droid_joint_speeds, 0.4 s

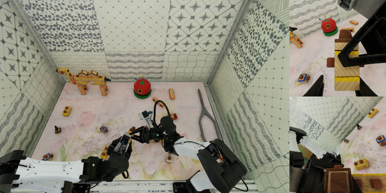R joints 34 82 28 49 -57 45, 209 -1 190, -1 100 -5, 64 -3 -77, 31. L joints -82 73 38 -5 -58 -20, 187 26 168, 89 -29 -35, -38 -90 -23, 50. Camera -107 -68 869, 63 0 -77, -1 -100 0

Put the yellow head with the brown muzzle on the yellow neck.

[-0.10, -0.03, 0.14, -0.31, -0.01, -0.26, 1.00, 0.21, -0.58, -0.21, -0.16, 0.22, 0.25, 0.46]
